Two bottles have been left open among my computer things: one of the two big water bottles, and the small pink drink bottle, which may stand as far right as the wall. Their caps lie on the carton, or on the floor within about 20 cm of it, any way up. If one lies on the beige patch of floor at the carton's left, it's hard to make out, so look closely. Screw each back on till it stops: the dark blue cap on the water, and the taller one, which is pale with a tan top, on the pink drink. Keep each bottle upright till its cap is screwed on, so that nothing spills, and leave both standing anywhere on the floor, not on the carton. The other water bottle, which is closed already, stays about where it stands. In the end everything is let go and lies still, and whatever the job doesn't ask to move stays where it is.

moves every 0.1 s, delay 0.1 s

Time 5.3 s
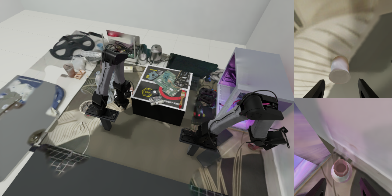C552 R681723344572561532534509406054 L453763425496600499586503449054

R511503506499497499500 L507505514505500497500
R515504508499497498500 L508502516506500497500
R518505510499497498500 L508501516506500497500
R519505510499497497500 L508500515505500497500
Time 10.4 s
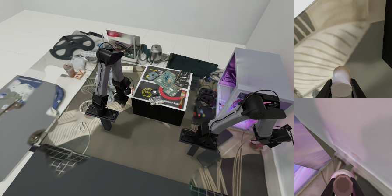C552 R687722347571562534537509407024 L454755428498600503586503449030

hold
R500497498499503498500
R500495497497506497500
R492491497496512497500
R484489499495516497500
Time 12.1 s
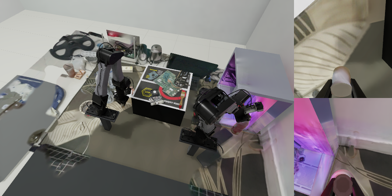C552 R646700366579561492488503401024 L454755428498600503586503449030

R456479491493514501500
R458475492493512500500
R458474491492508500500
R458474492491505500500
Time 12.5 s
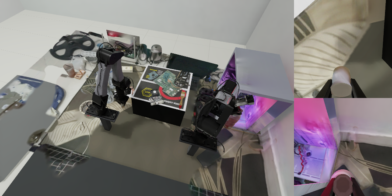C552 R633691372578562490484505401024 L454755428498600503586503449030

R459472491491501499500
R461470492491498498500
R462467494490493497500
R464465497490489496500
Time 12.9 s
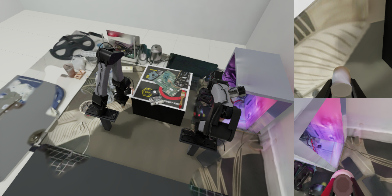C552 R618681379577564498492507401024 L454755428498600503586503449030

R465465503492485495500
R466465507493482494500
R464466511494478494500
R464467514494476493500
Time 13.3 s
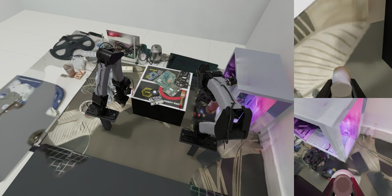C552 R604670386574565518515511402024 L454755428498600503586503449030

R462471514494474492500 L503496502501501498500
R460474514494472491500 L506493504502502495500
R457478511494471490500 L510483509505504491500
R456480510495470490500 L513477510507506488500
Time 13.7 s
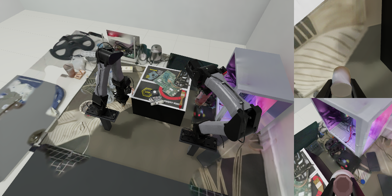C552 R587660393563564544545516412024 L455754430500600505585503448030

R454484506495469489500 L516466513511509483500
R453486503495469488500 L519459516514512480500
R451491498496470488500 L520453515517514479500
R450495495497470488500 L522450516519517478500
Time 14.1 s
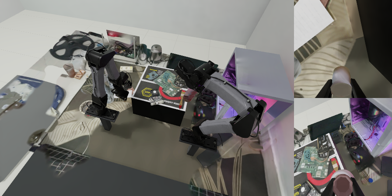C552 R572654395545563563570518431024 L458745434513598516582498443030

R450501489498472488500 L523449511521519478500
R451505486499473488500 L523448508523521478500
R452510481501475489500 L526447502525524479500
R454515478502477491500 L528445499527526478500
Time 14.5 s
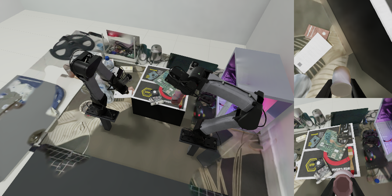C552 R551654391519563575592515464024 L464727440539585536570498428030

R457524475503480492500 L532444493528529478500
R460532474504483493500 L534444488529531478500
R461539473505486495500 L538445481529534479500
R462542472506488497500 L540445476529535479500
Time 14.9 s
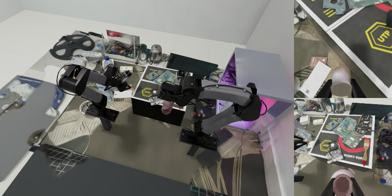C552 R536660380499565576599513491024 L472712439564563544550509414030

R464546472506491499500 L542448469528537480500
R465549473506492500500 L544449463527539481500
R467552475506494501500 L544452457525540482500
R469554475506495501500 L542453455524540482500
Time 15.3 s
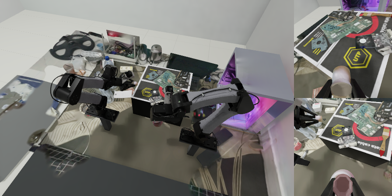C552 R524675368487565574599513506024 L482699432586540532523526406030

R470554476507496501500 L539455452523539482500
R471554476507496501500 L537454451523538482500
R473552476507496500500 L534453449523538482500
R474551476507496500500 L531453448523537481500
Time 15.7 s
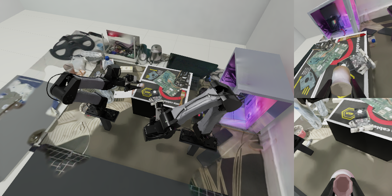C552 R513693358481566573598514513024 L494689418597524503492543410030

R476549475508495499500 L528449448524536480500
R477548474508494498500 L526448447524536478500
R477541474508494498500 L521449446524534477500
R476535474508494499500 L517450445523533476500
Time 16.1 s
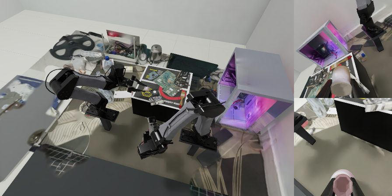C552 R506709347478566572597511520024 L502678402595512471470562427030

R481527478508494499500 L511451445522532475500
R488524484509495497500 L508453446521530475500
R495517493510496496500 L505459453519526477500
R499513499510497495500 L503465460516522479500
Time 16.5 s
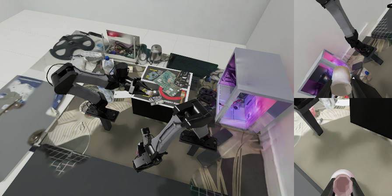C552 R498718337472566570596513526024 L507666385583502444466581452030

R504508504510498496500 L503474472512516484500
R506505508510499496500 L503481481508511488500
R507505510510499495500 L503486489505507492500
R507504511510499495500 L502489494503505494500
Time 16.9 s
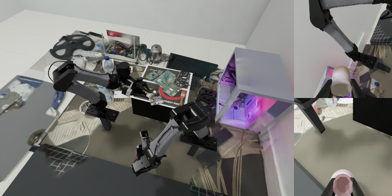C552 R496720335471566570595513527024 L508660377573498432471589466030

R506506510510499496500 L503490497502503495500
R505508510510499496500 L503491498502503496500
R504510508508499497500 L503491498501503497500
R503511507507499498500 L503492498501503497500
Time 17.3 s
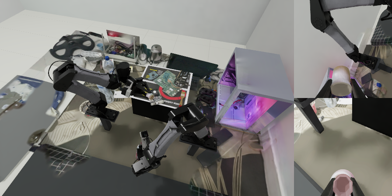C552 R497721335472565571595511527024 L508660376573498431473591468030

R503512507507499498500 L502493498501502497500
R505514508507499497500 L501495498
R507512509508499497500 L500497499
R508510510508499496500
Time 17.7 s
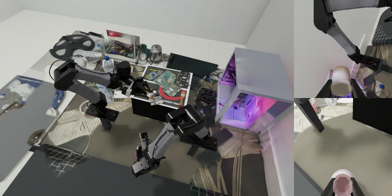C552 R496724335472565571595512527024 L509658376571497430474592469030

R509507510508499496500
R510505510508499496500
R510504510508499496500
R510504511508499495500
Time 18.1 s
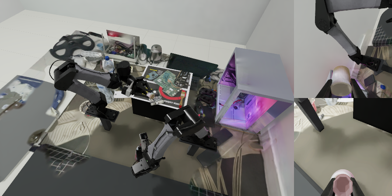C552 R496725335471565571595512527024 L509658376571496429475592470030

R510504511508499495500
R510504511508499495500
R510504510507499496500
R508502508506499496500
R505500505504500497500
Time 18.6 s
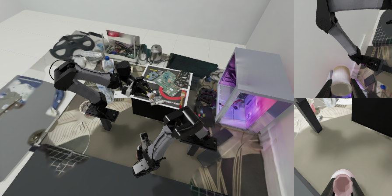C552 R497726337472562574595509528024 L509658376571496429475592470030

R502499502
R502499501
hold
hold
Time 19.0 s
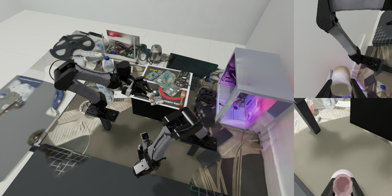C552 R498726338473560575596507529024 L509658376571496429475592470030

hold
R498499498
R498499498
R498500498
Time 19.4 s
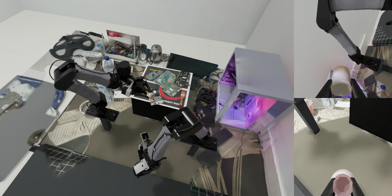C552 R499726338474560576596506529024 L509658376571496429475592470030

hold
hold
hold
R500500499499500501532
R500501500499500501532
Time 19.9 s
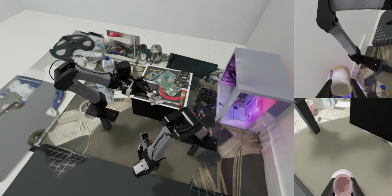C552 R498726338474560575596506529030 L509658376571496429475592470030

R500500500499500501520
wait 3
R505498499500500498500
R511495499502500495500
R514488492502500495500
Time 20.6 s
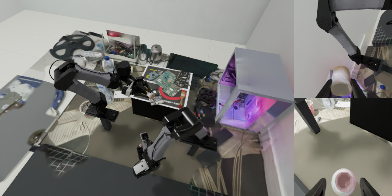C552 R498726338474560575596506529055 L509658376571496429475592469030

R515481486502500496500
R507469485500498502500
R501460489497497508500
R498445505497495513500
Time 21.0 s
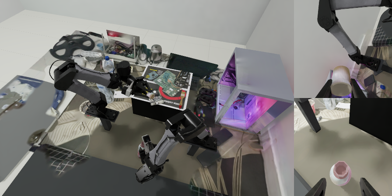C552 R502723334473559576595503531055 L509658376571496429475592469030

R497437519499493516500
R501433531504491517500
R499432535506490518500
R502432537510490519494
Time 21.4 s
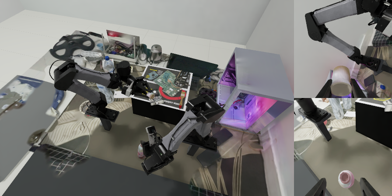C552 R502707336460557572591519537055 L509658376571496429475592469030

R504432536512491520494
R506432534512492521495
R507431532512494522500
R508428530512494523500
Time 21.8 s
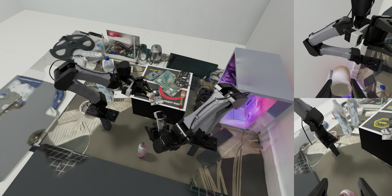C552 R506686351442540571581534547049 L509658376571496429475592469030

R509426528512493524500
R512430527514493522500
R514435524515493519500
R511452517515493511500
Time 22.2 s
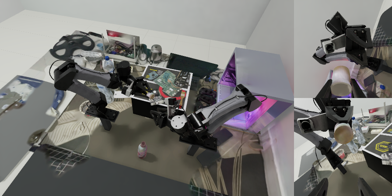C552 R511670361434521573572545552049 L509658376571496429474592469030

R508467512513495505500
R501479503510494502500
R496487497506494501500
R494489494503493503500
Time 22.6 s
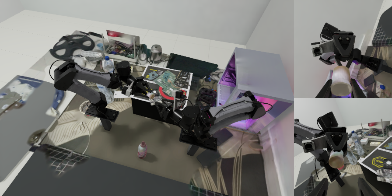C552 R516660369435508576571542557049 L509658376571496429474592469030

R494488495501493505500
R494488495501494505500
R494488495500494506500
R495490496500495506500
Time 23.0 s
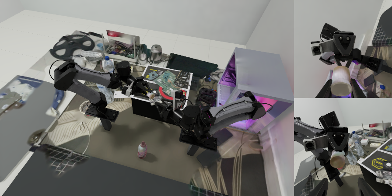C552 R516660368434507574570540559049 L509658376571496429474592469030

R496492497500496505500
R498495498500497503500
R498497499
R499499499
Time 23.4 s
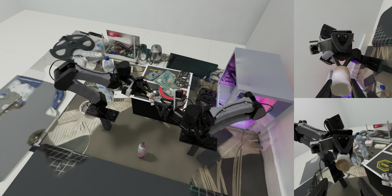C552 R515657367430504572566543562049 L509658376571496429474592469030

R500501500
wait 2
R497500499500499500500
R493499499499497501500
R488497502500496502500
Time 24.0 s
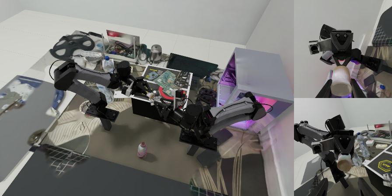C552 R514657367430503571565543562049 L509658376571496429474592469030

R485496505500495502500
R482496509500496502500
R481495511500496502500
R482496511500498501500
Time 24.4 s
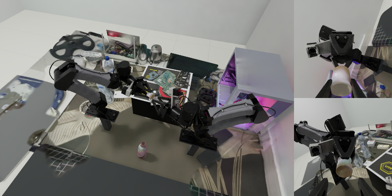C552 R512657370429503570565543563049 L509658376571496429474592469030

R484494511
R488492508500500502500
R492490508500501502500
R494488503500501503500
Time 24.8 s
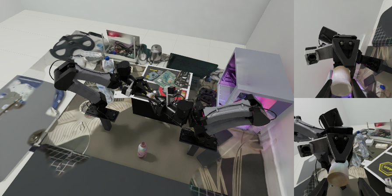C552 R508661375430507571567541562049 L509658376571496429474592469030

R496485503500501504500
R497483501500500505500
R497483501500500505500
R498484501500500505500
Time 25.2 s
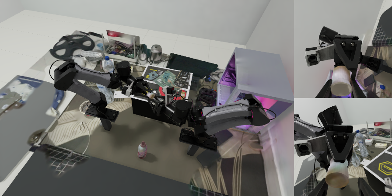C552 R507662375430508571568540562049 L509658376571496429474592469030

R498484501500500505500
R498486501500500504500
R499492500
R499497500
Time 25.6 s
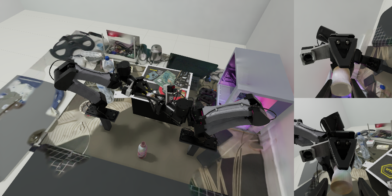C552 R506658376430505571566542562049 L509658376571496429474592469030

hold
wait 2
R500501500500500500494
R500501500500500500494
R500501500500500500488
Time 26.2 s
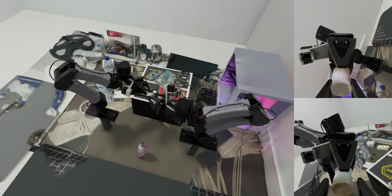C552 R506657376430505571566543562045 L509658376571496429474592469030

R500501500500500500488
R500501500500500500488
R500501500500500500488
R500501500500500500488
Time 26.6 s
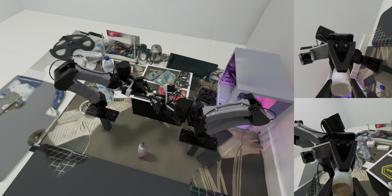C552 R506658376430505571566543562031 L509658376571496429474592469030

R500501500500500500488
R500501500500500500494
R500501500500500500494
R500501500500500500494
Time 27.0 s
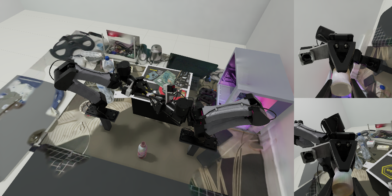C552 R506658376430505571566543562030 L509658376571496429474592469030

R500501500500500500504
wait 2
L500500500500500500516
L500500500500500500516
L500500500500500500512
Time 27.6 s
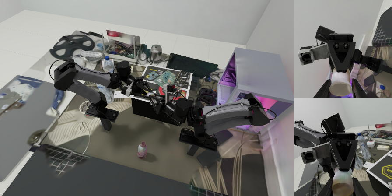C552 R506657376430504571566543562030 L509658376571496429474592469039

R501502500
R501502500
R501503500
R502506499500500497500 L496501500499502501500
R503509498500500496500 L491502501499504502500
R500517490502495489500 L488507507496503507500
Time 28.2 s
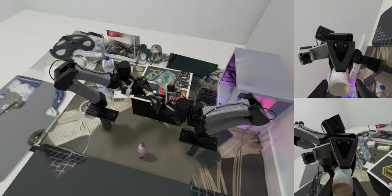C552 R506657376430504571565543562030 L509658376571496429474592469045

R498524483504491483500 L486513513493501512500
R494536473510482471500 L493523513485498524540
R489547464515474462500 L499532510479495534540
R487554461522467453500 L508544503472494547523
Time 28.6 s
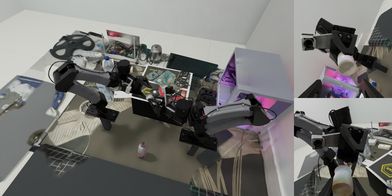C552 R506661372425510565565532569030 L506662380572500431464585462075

R487556459527463448500 L516551500468491557500
R490551461531460447500 L519553493468490563500
R492542463533458448500 L516555486469490567500
R495537465534456450500 L509553481472489568500
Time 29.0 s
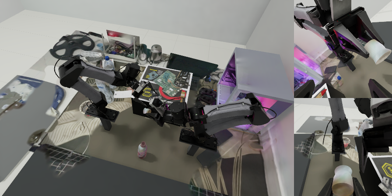C552 R503675363417536543541486590030 L508676377571519432432541440087

R500535468534454452500 L505553479475489570500
R503533471532452454500 L499550476479488570500
R506531473531450456500 L496548474483488571500
R506529474529447458500 L491545471487488571500
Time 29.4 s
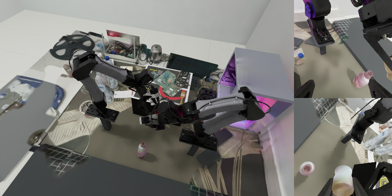C552 R500684357427564525486451586030 L509690368554547430431477432087

R508529475527445459500 L489544470490488571500
R510529476524442460500 L484542470494487571500
R513529477522441461500 L482540470497487571500
R515529476519438462500 L478538471500486571500
